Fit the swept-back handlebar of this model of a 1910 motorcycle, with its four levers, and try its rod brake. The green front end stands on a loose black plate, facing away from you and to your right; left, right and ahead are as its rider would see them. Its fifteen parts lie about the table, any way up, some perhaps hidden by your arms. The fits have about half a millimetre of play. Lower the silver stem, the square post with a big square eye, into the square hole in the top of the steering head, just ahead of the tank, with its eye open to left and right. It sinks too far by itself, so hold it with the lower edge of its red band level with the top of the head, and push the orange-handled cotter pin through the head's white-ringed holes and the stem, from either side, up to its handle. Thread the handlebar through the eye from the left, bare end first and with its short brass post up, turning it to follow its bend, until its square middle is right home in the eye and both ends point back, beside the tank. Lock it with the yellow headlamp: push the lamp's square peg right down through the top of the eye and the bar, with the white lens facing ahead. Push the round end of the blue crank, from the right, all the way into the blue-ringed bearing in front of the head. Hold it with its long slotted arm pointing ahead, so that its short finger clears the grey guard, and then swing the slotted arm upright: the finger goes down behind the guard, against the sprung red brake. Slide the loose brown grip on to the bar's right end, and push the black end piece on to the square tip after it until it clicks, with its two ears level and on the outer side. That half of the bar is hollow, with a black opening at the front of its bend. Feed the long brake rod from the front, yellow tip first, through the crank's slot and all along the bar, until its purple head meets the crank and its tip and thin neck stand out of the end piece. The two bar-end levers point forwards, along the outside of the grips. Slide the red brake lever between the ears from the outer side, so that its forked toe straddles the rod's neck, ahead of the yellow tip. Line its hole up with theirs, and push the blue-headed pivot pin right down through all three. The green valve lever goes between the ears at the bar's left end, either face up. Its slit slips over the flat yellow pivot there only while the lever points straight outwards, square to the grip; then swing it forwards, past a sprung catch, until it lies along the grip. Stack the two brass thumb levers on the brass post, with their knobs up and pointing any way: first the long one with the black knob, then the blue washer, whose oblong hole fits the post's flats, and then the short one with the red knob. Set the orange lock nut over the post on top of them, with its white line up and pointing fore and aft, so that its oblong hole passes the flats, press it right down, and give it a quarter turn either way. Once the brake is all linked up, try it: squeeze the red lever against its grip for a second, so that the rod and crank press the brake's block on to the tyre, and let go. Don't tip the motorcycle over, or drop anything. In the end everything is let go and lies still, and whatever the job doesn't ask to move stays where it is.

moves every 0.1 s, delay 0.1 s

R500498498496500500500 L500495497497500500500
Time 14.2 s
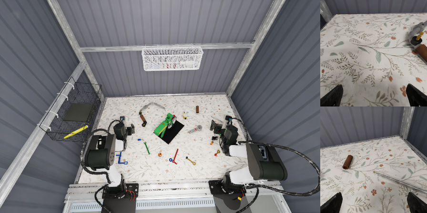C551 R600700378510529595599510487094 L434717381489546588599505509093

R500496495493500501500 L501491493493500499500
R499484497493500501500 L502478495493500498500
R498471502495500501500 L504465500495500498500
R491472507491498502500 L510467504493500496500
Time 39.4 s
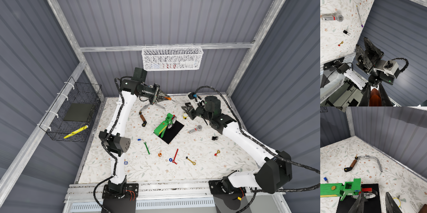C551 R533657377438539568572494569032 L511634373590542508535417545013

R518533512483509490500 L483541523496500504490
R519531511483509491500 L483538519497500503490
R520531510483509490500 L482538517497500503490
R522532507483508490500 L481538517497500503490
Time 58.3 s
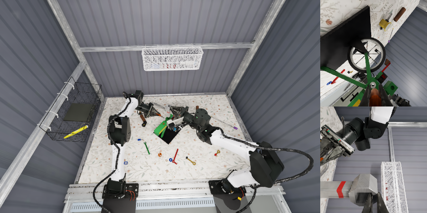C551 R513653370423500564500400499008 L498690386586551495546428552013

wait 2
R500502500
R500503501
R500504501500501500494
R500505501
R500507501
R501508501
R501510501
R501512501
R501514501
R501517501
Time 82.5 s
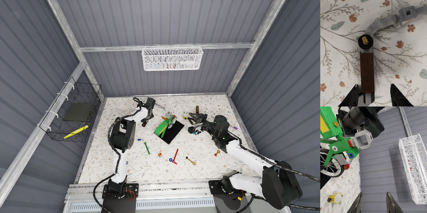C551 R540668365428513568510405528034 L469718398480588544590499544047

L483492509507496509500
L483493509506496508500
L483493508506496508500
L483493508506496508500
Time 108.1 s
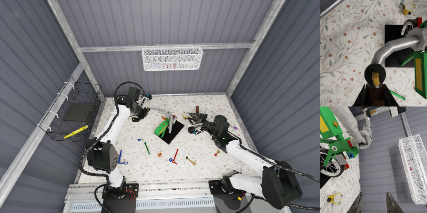C551 R540668365428513568510405528034 L476676375535585540574501433023

L508502504499514500490
L508502503499513500490
L508502502499513500490
L507502499498510500490
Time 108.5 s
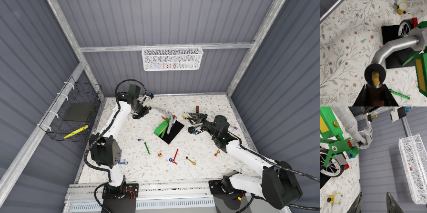C551 R540668365428513568510405528034 L477676378539585536566501425023

L506503499498508500490
L506503500498507500490
L507502501498507500490
L506502500498505499490
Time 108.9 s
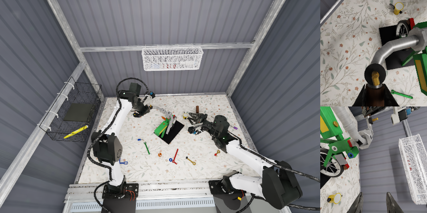C551 R540668365428513568510405528034 L478675380541585534561502421023

L504503497498504499490
L503503495498503499490
L503503495498502499490
L503503496
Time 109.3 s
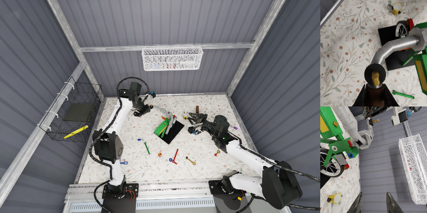C551 R540668365428513568510405528034 L479675381542585533560502420023

L503503496
L502503496
L502503496
L501503497
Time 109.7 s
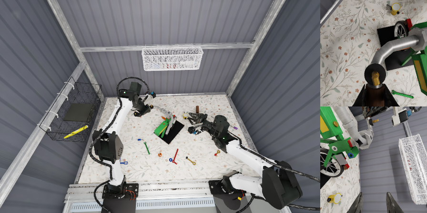C551 R540668365428513568510405528034 L479675380543585532559501419023

L501503498
L500503498
L500502499
L500503499
L500502499
L500502499
L500502499
L500502499
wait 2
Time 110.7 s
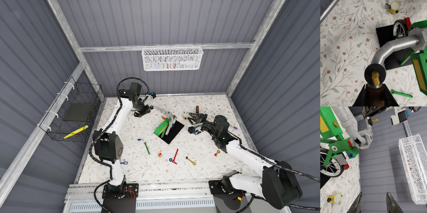C551 R540668365428513568510405528034 L479676379543585531559500419023

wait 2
L501500500500501500490
L502500500500502501490
L503500501500503501490
L504499502500503501490
L504496502
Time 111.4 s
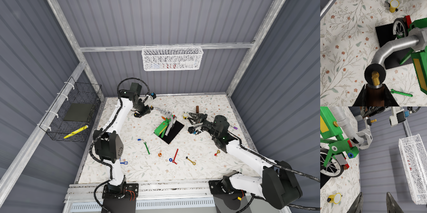C551 R540668365428513568510405528034 L480677379543585529557499418023

L504495502
L504495500
L504495500
L504495500
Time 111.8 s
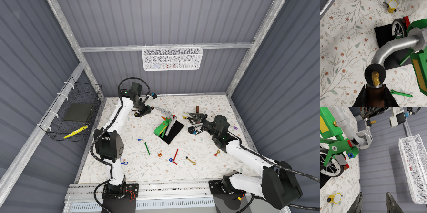C551 R540668365428513568510405528034 L480677379543586528556499417023

L503495500
L503495499
L503495499
L502495499
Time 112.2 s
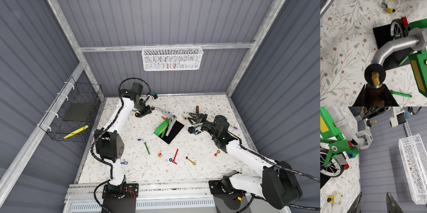C551 R540668365428513568510405528034 L481677379544586528556499417023

L502495499
L502495499
L502495499
L502495499
L501495499
L501495499
L501495500
L501496500
L501496500
L501497499
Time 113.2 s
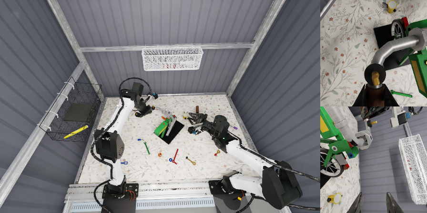C551 R540668365428513568510405528034 L481677379542586529556500417023

L501497499
L500498499
L500498499
L500498499
L500498499
L500498499
L500498499
L500498499
L500498499
L498498500
L495498502500499499490
L494497502
L493496503
L494496502
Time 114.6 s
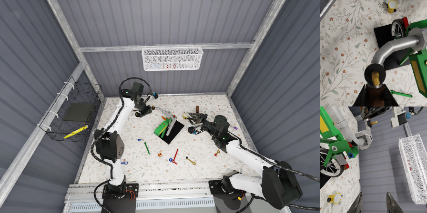C551 R540668365428513568510405528034 L481676379542586529556500417023

L496497502
L498498502
L498498503
L498498503
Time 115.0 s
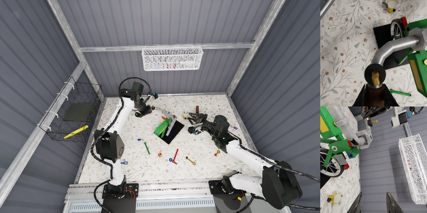C551 R540668365428513568510405528034 L481676379542586528556500417023

L498498502502500499490
L499498502
L500498502
L500499501
L500499501
L501500501501501499490
L502500500
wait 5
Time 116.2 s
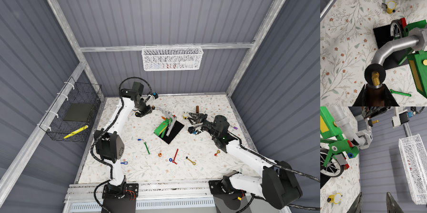C551 R540668365428513568510405528034 L482675379542586529556501417023

hold
hold
hold
hold
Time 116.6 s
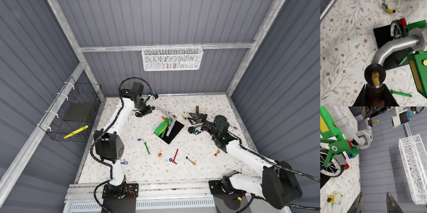C551 R540668365428513568510405528034 L482676379542586530556501417023

L502501499
L503501498500499499490
L504500496
L505500495
L505500495
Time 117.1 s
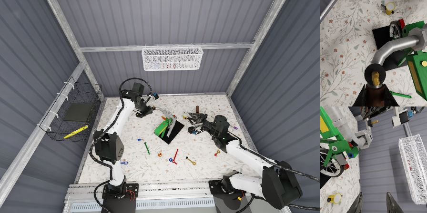C551 R540668365428513568510405528034 L483676378543585530555501417023

L505500495
L504499495
L504499495
L503499496
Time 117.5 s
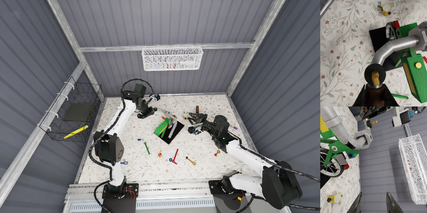C551 R540668365428513568510405528034 L486676376544585529555500416023

L502499497
L501499497
L501499497
L501498498
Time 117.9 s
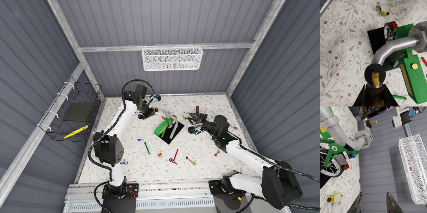C551 R540668365428513568510405528034 L487676375544585529556500417023

L501499498
L501499498
L501499498
L501499498
L501499498
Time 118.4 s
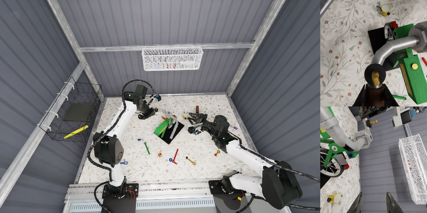C551 R540668365428513568510405528034 L487676375543585530556501417023

hold
hold
hold
hold
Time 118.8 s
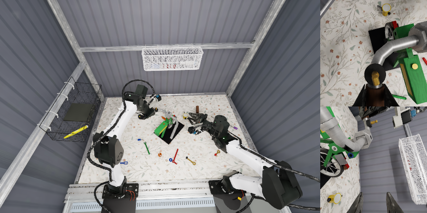C551 R540668365428513568510405528034 L487676374543585531557501418023

hold
L500500499499501500528
L500500499499501500528
L499500500499501500523
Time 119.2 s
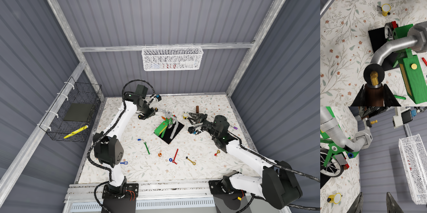C551 R540668365428513568510405528034 L489675373545584529555499416049

L492504505500498503500
R503502502495503504508 L485498502499498503500
R505504505490507508508 L481491497498498504500
R508507507485510512505 L479484497499498503500
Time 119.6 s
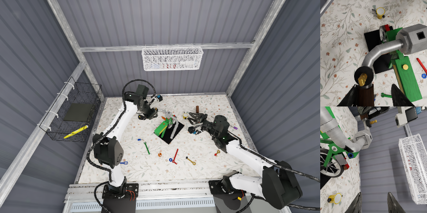C551 R540668365428513569512406530042 L489673372546584528554499416049

R510509509483512513500 L479481498500498503500
R510511509481513515500 L481489500500498504500
R511513510480513515500 L483500503500498505500
R511515511480514516500 L484509505499498505500
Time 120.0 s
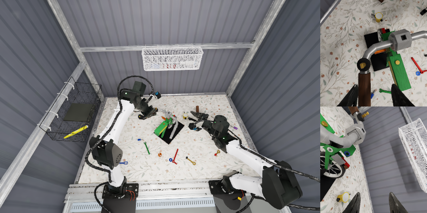C551 R543669368435514574528413542042 L487665370548583530554499416049

R510517513480515516500 L485511507499498505500
R509519515480516516500 L485511508499498505500
R508520516480517516500 L485511508499498506500
R506521518481517516500 L487511508499498505500
